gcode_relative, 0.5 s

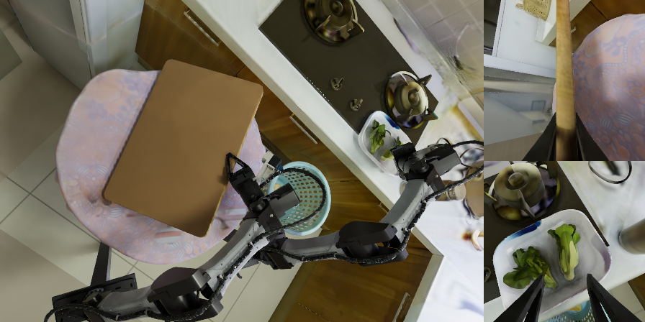R 233 -726 211, 20 -58 -79, -96 -28 -4, 57. L 321 -149 164, 88 18 -44, -33 -44 -84, 21. Camera 324 150 969, -2 -38 -92, -17 -91 38

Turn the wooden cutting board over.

T1 G91 G1 X0.0 Y0.0 Z0.0 A0.0 B0.0 C0.0 S56.2
T2 G91 G1 X-8.1 Y-17.4 Z-49.1 A0.3 B-0.2 C-0.3 S0.0
